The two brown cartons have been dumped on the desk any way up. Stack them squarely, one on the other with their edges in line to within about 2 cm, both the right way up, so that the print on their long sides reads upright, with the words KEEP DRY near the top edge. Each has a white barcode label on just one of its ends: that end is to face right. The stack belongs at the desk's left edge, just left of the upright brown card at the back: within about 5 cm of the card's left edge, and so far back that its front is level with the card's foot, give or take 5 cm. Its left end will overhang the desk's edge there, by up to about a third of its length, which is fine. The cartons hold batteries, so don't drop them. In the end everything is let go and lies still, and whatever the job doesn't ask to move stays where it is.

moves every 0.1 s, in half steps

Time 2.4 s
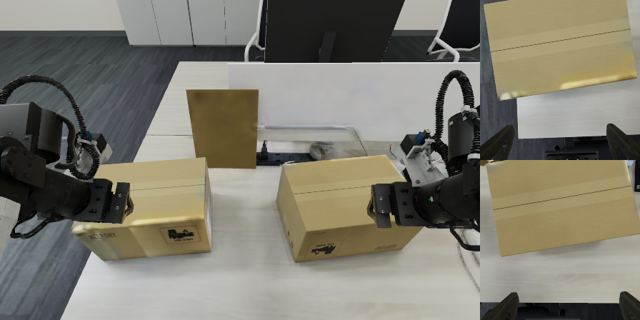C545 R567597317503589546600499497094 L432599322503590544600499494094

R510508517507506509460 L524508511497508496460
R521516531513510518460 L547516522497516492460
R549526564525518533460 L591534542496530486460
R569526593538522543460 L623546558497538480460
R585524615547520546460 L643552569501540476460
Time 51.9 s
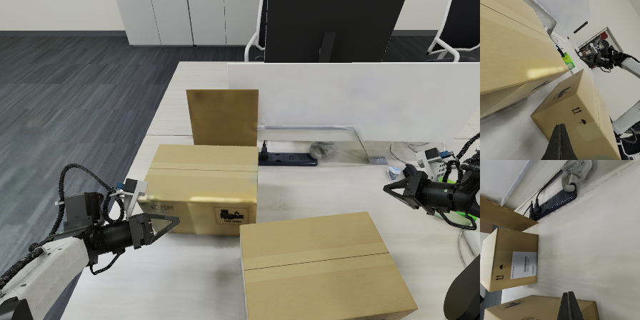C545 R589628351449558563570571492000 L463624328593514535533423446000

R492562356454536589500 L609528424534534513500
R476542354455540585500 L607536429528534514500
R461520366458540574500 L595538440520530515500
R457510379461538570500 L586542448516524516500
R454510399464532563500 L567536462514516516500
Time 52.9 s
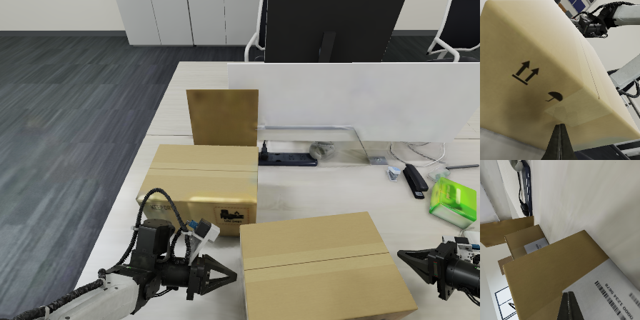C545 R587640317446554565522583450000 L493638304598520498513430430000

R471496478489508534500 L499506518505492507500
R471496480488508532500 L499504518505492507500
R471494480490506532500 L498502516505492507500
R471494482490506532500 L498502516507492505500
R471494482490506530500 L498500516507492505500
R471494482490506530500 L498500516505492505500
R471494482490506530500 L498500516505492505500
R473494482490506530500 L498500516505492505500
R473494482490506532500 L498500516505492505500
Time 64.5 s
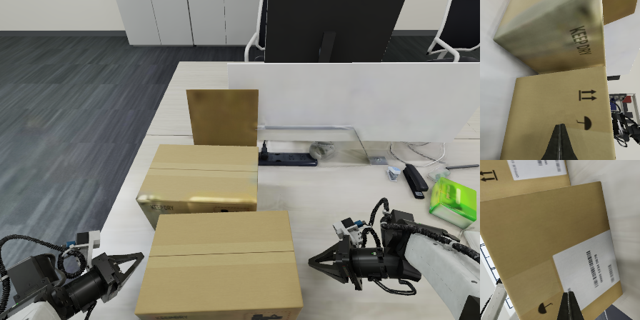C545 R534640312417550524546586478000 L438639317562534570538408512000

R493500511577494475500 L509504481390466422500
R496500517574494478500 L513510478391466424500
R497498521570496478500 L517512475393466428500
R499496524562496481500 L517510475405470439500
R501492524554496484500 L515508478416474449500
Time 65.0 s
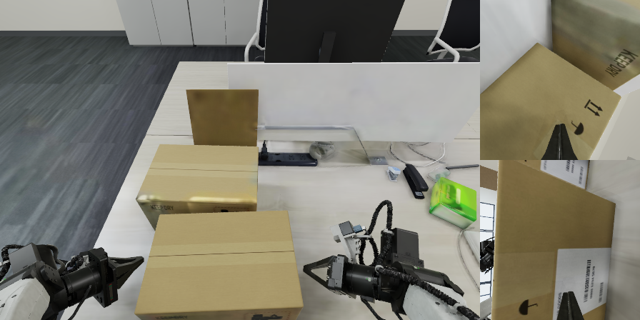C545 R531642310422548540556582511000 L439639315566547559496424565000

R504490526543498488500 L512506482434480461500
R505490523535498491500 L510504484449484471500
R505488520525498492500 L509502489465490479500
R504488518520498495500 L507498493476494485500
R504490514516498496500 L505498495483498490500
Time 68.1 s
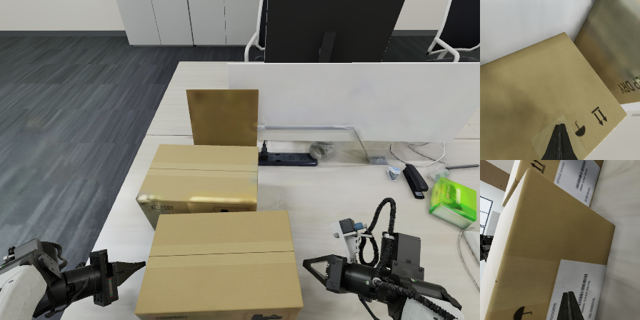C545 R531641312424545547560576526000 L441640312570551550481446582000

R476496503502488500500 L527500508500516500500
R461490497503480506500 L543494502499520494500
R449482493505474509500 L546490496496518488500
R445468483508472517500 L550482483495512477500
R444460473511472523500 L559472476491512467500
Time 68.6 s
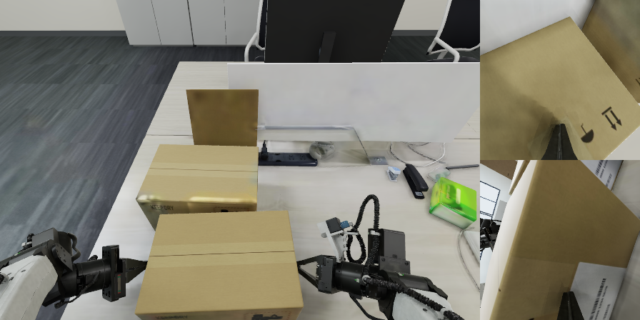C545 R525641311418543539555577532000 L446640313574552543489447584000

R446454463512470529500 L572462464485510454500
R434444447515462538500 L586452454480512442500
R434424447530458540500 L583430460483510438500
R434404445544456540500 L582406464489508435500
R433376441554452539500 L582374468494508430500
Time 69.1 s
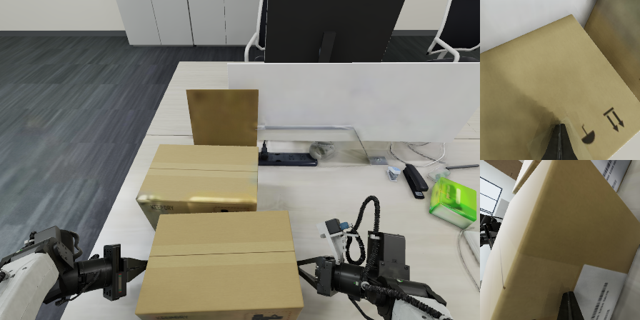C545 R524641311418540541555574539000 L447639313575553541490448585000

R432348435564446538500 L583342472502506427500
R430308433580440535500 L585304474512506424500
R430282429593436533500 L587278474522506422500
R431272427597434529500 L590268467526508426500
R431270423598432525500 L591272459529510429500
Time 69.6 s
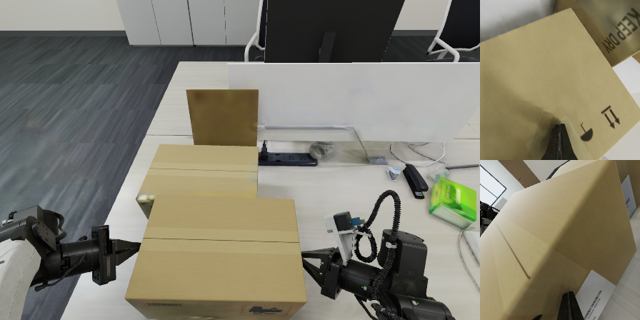C545 R524625311419530551558556559000 L447620315576548544490442581000

R432278417596432519500 L592282449529512433500
R435286410595432515500 L593290441532516437500
R436288406596430509500 L594290434538520442500
R436284404602428504500 L598286432547522445500
R438284400607428499500 L599282428553524448500
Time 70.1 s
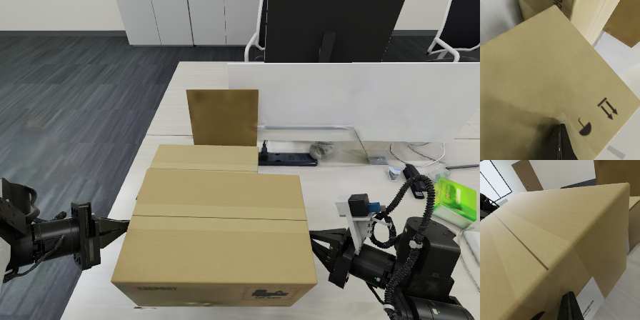C545 R525607313420518557559536572000 L447600315573546551495429570000

R437288396610428495500 L602280421558528450500
R438292389610428489500 L602282419556532450500
R438292387609430485500 L603286415556534450500
R437306398604432481500 L604300419549540449500
R437328410600434480500 L603314425545544447500
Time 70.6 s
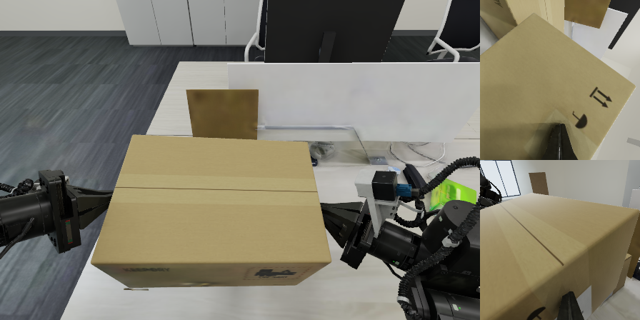C545 R525586314417503556556507583000 L448577315568541561506414551000

R432354429590434479500 L597338442537550444500
R427370439588436480500 L595354459530554441500
R419384453582438481500 L588374478526556442500
R412392462582438483500 L584380492529556444500
R405394467579440485500 L583382501531556445500
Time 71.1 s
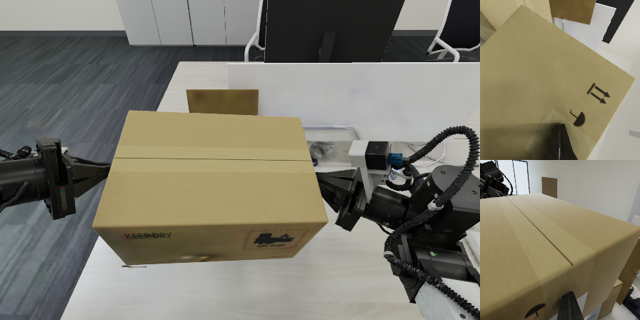C545 R524582327413498549549493587000 L447571324572540557508414550000

R403392467577442487500 L584378507533556447500
R398386466573444488500 L586372510539556448500
R394382464571446490500 L588370512542556450500
R392380466570448492500 L592372509542558450500
R388384467568450495500 L596370509544560452500
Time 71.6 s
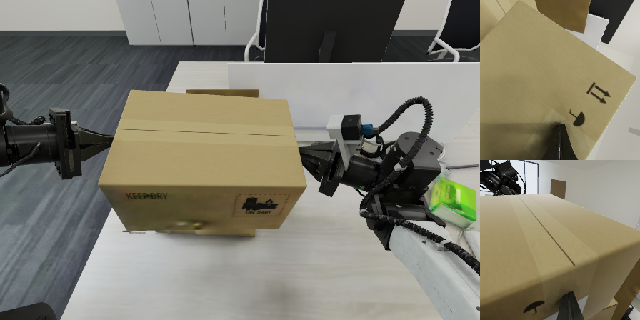C545 R519582343409496541542487590000 L443570341574539554510413548000

R382386468564452495500 L602372506548562453500
R380386468560454498500 L609374499548564453500
R379384470558456498500 L617370496554566456500
R375384473559456500500 L624366493559568458500
R371390473557458500500 L630374492559570460500
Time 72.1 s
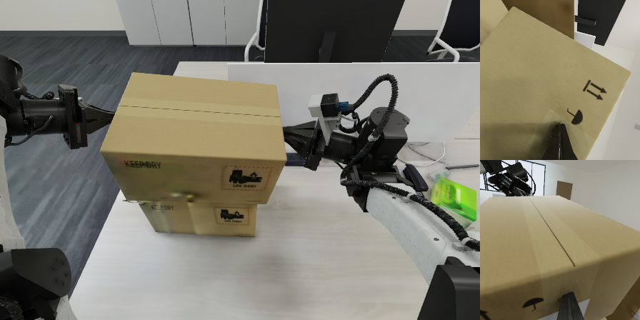C545 R515581358407495536536485592000 L438570358575537555515410541000

R365398472555458502500 L634378493559574460500
R362414463555460502500 L638396489553574458500
R360426455555460502500 L643412482549576457500
R363442440555460502500 L647434469538574456500
R366448434557462504500 L651444465538574454500
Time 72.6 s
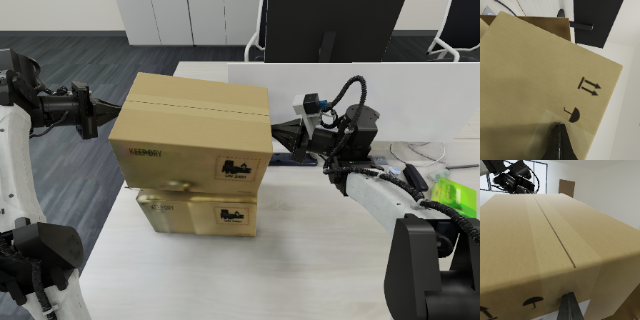C545 R511591370406496534534487593000 L434577372575535555517408535000

R370466425553462503500 L650470461524568452500
R372488421543460502500 L650492461510562452500
R373512417530458500500 L654474448504556453500
R371532417518456500500 L654440446506550457500
R371544417504454497500 L651460451491544461500
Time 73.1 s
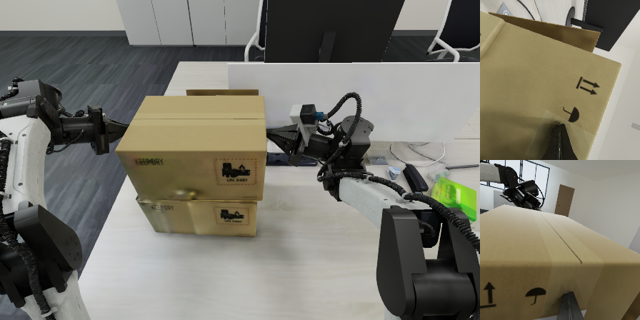C545 R510594371406491534535475590000 L433593376578535551512411543000

R371556417493452495500 L647482455479542463500
R402554437487462496500 L598500478481526476500
R433550457485472496500 L548520499483510492500
R465548466485480496500 L496534517487494506500
R495546478486488498500 L444548534491480519500
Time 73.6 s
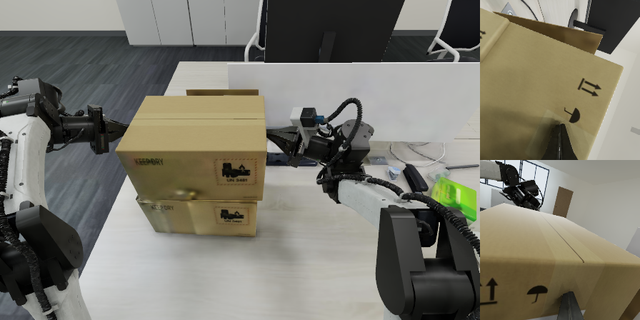C545 R511594371407489534536472589000 L432594377577539552512413547000

R522546471484494498500 L416546538495478519500
R548542467484502498500 L396538537496476513500
R543524478488506500500 L414524524499482508500
R533492487496508501500 L441516510499486504500
R511472490502506502500 L472510504500494502500
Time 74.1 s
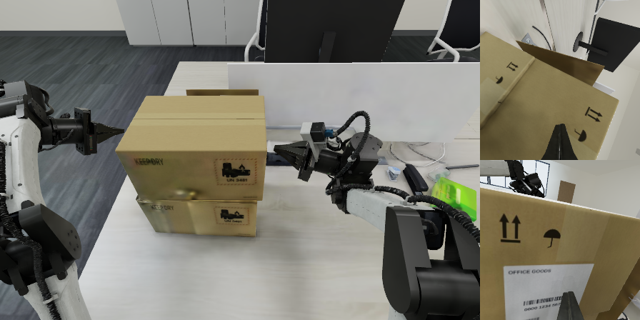C545 R517603367406494534534478591000 L420598381568545557512415552000

R498472488 L485506506
R497478490 L487506506
R497482492 L487506506
R497482492 L487506506
R497482492 L489506506
R497482492 L489506508
R497482492 L487506508
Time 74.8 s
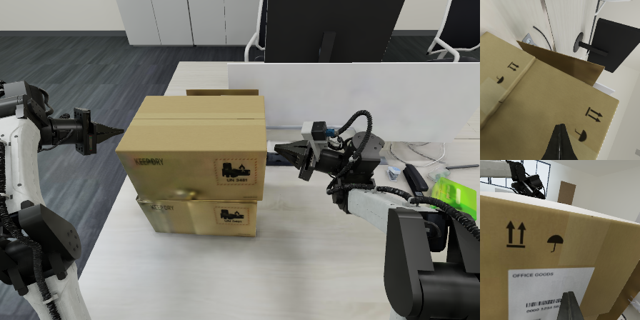C545 R517602366406494533534477591000 L420599381568545557512416552000

R497482494 L487506506
R498488498 L487506506
R499496504 L487506508
R499504506 L489506508
R499504506 L487506506
R499504506496504503500 L487506506
R499504506 L487506506
R499502506 L489506508
R499502506 L489506508
R499502506 L487506506
R499502506 L487506506
R499502506 L487506506
R501506508502504500540 L486508504505496503540
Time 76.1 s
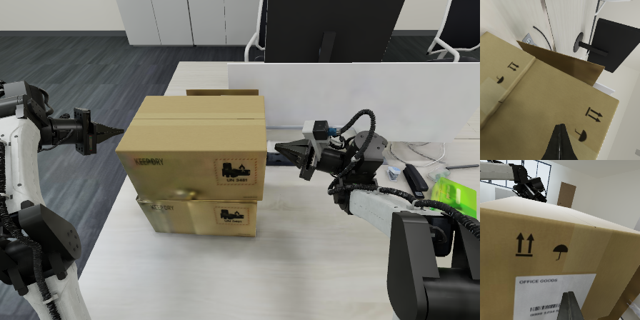C545 R517600365406493533534476591008 L420599381568545557512416553008

R503512510510506497540 L486510500505496503540
R506520511521506493540 L485510492509492507540
R510530513531508488536 L484488486520488513536
R512538516538508485527 L483472478527486518528
R515550520540508482509 L477464481536484523510
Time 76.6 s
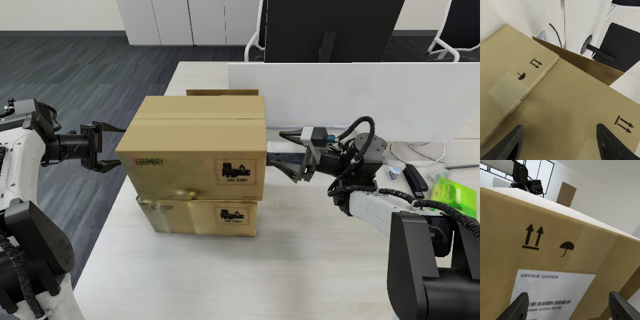C545 R517601365406493534533460585075 L422607376567549556508420559074

R515556522540508482500 L469474482538480523500
R515568524538506481500 L465490481533476522500
R518572526536506481500 L459496479535472521500
R518572526538504481500 L457494478538470523500
R518572526538504481500 L456492474540468525500
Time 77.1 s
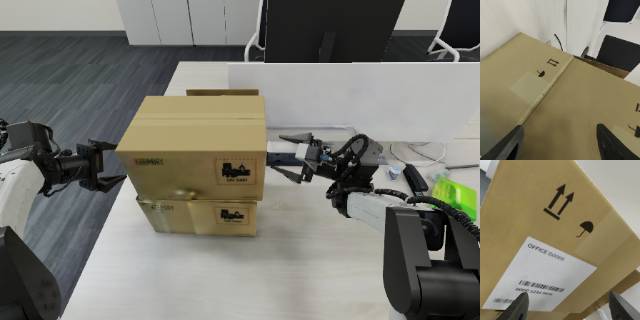C545 R518607367406494534530436571075 L421614366556549567506417555074

R515572524538502481500 L456488474544466524500
R513568522538500481500 L456488472546464524500
R513564520540498480500 L455488470548462524500
R511560519540496480500 L453486470550462523500
R511556519542496480500 L451482470549460521500
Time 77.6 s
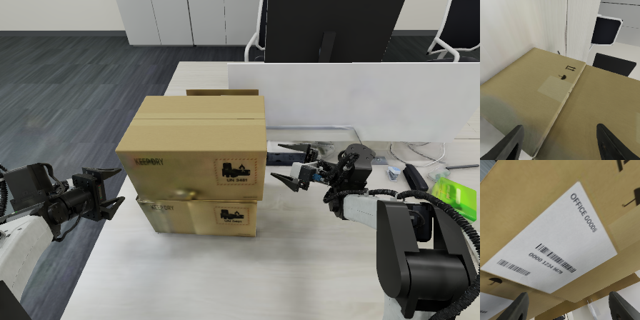C545 R518616369406496534523419553075 L419622355539543581501411546074

R509552519542494480500 L451480470551462521500
R509550521542494480500 L453476468553462519500
R509552519538494483500 L455474468553464519500
R507558519534492483500 L457468468555464519500
R504560518532492483500 L459462467555466519500
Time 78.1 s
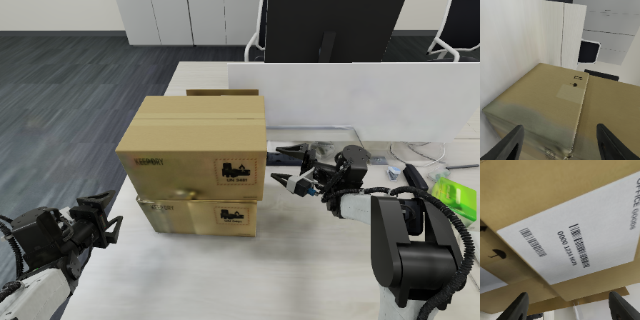C545 R518621371405497532512405528075 L416632346522532592495406533074

R504558516534492483500 L461458467555466519500
R502554514530492486500 L464450471553470519500
R500552512526492486500 L466446472551472519500
R499550510521492489500 L466442476547476520500
R501548510515492490500 L469448478541480517500
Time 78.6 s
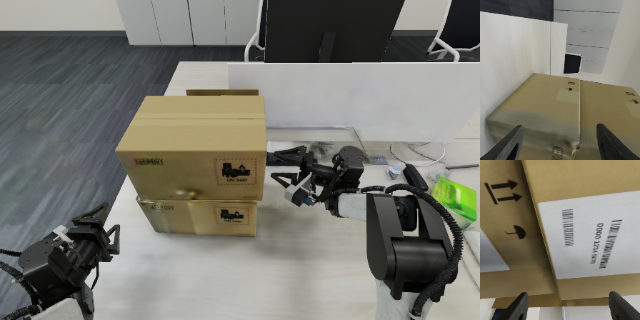C545 R518624373405498530503400505075 L414634341509517598493402517074

R501544510509494493500 L473454483534484515500
R501542508503494494500 L478458485530486514500
R501540506497494496500 L482460486526488515500
R501538506492494497500 L484464486522488513500
R501536506490494499500 L484464488520490513500
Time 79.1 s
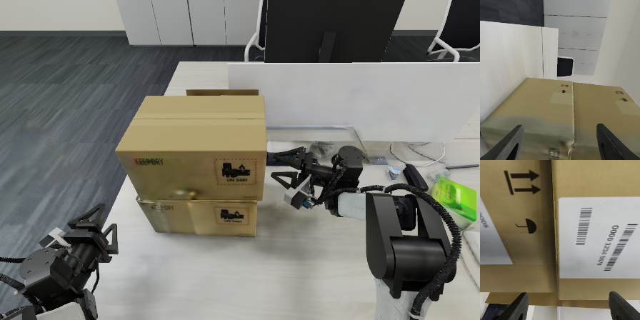C545 R518625373405499530500400497075 L413632340506510599494401510074

R501536506488494500500 L484470488518490512500
R501534506488494500500 L484472488516490512500
R501534506488494500500 L486474488516490510500
R501534506488494500500 L486474488514490510500
R501532506488494500500 L486474488514492510500
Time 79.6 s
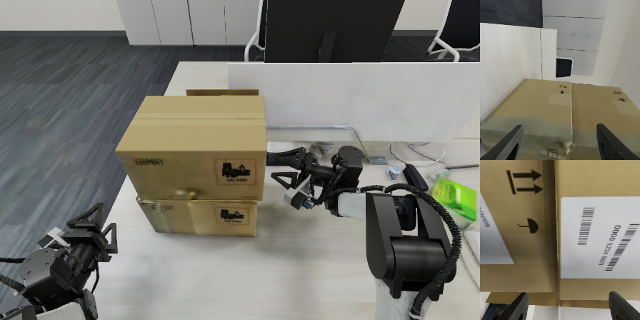C545 R518626373405499530500400497075 L413632340506509599494401509074

R501532506488494502500 L486474488514492510500
R501532506488494502500 L486474488514492510500
R501532506488494502500 L488474488514492510500
R503530506490494501500 L488474488514492510500
R501528506490494501500 L488474488514492510500
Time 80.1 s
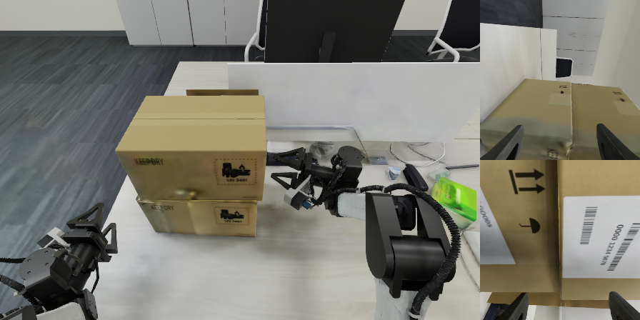C545 R518626373405499530500400498075 L413632340505509599494401509074

R501528506490494501500 L488474488514492510500
R501528506490494501500 L488474488514492510500
R501528506490494501500 L488472489514492510500
R501528506490494501500 L491468495516494512500
R502526502490494501500 L494468497514498510500
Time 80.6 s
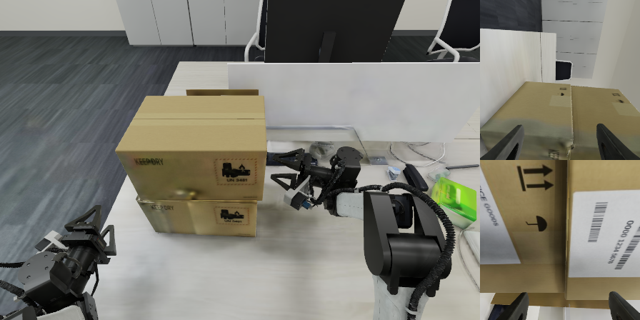C545 R518629374404500529500400500075 L411632339503508600495400508074

R502514500494496501500 L496472499511498509500
L498478498509498509500
L500478498509500509500
L500478498509500507500
L502478500509500507500
L500478500509500509500
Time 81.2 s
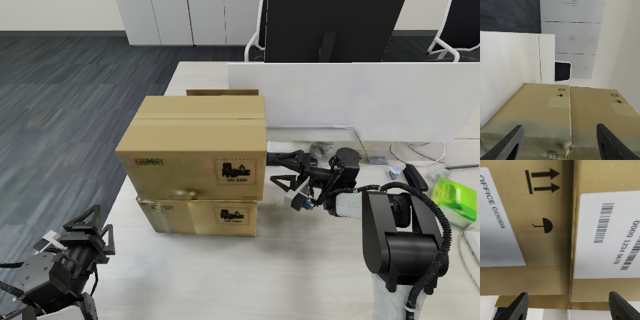C545 R518630374404500527500400501075 L411631339502507600495400507074

L500478498509500509500
L502478498509500509500
L502478500509500507500
L500478498509500507500
L500478498509500509500
R486502500 L500478500509500509500
R471502498 L502478500509500507500
R459502498 L502478500509500507500
R449502497 L500478498509500507500
R447502495498498500500 L500478498509500507500
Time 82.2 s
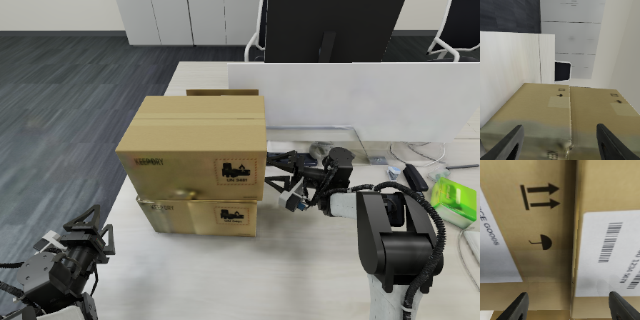C545 R512630372403500523500400501075 L411631339502507600495400507074

R453502494498500500500 L502478500509500507500
R458502492498498498500 L502478500509500507500
R447502485498492498500 L500478498509500509500
R438502476498488498500 L500478498509500509500
R429500469500484500500 L502478500509500507500
R419500467500482500500 L502478500509500507500
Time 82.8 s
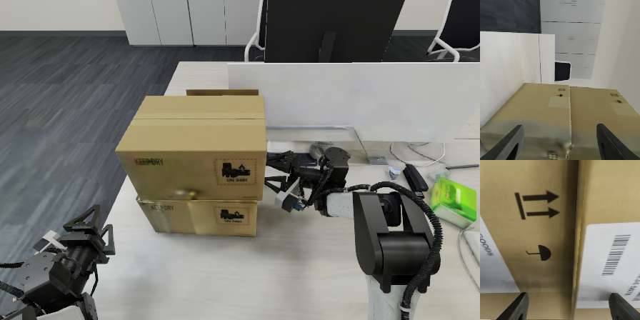C545 R510630372403500523500400501075 L411631339502507600495400507074

R408502466500480500500 L500478500509500507500
R399502468498480498500 L500478498509500509500
R397502470500480498500 L502478498509500507500
R389502471500480498500 L500478500509500507500
R381502470500480500500 L500478498509500507500
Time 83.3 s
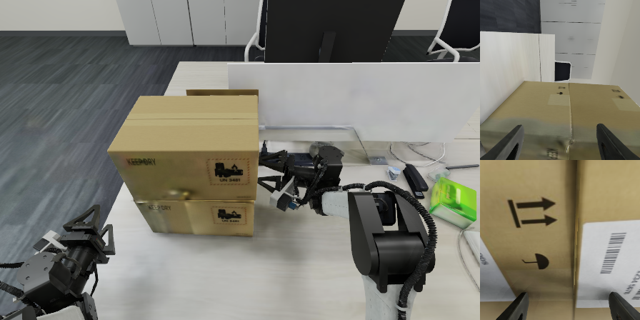C545 R506629372402500521500400503075 L411631339502507600495400507074

R373504469502480500500 L500478498509500507500
R371502469502480500500 L502478500509500507500
R372500467500478500500 L502478500509500507500
R374500467500480500500 L500478498509500509500
R378500466500480500500 L500478498509500509500
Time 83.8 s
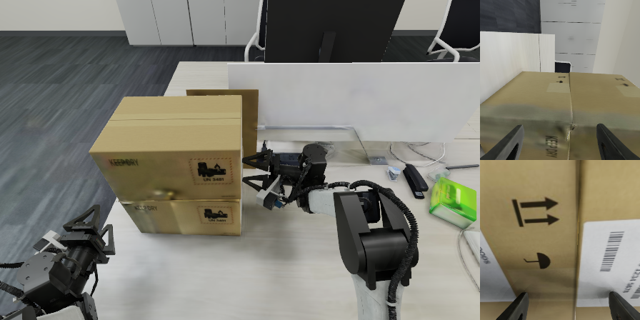C545 R496630373401500517500400502075 L411631339502507600495400507074

R378500466500482500500 L502478500509500507500
R376500467500482498500 L502478500509500507500
R376498465500482498500 L500478498509500507500
R374500463500482498500 L500478498509500507500
R374498463502480500500 L500478500509500507500
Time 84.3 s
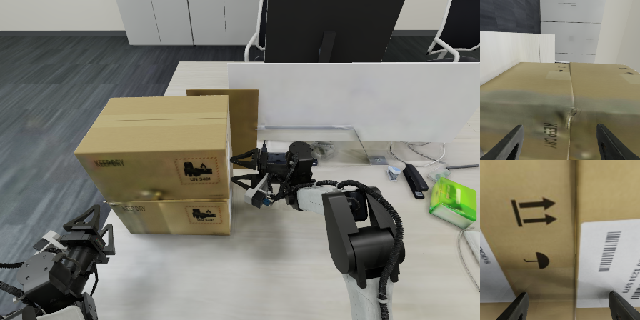C545 R488630374401501513500400503075 L411631339502507600495400507074

R376498463502482500500 L502478500509500507500
R376500463502482500500 L502478500509500507500
R375498461502482500500 L500478500509500507500
R375498461502482500500 L500478498509500507500
R375498459502484500500 L500478500509500509500
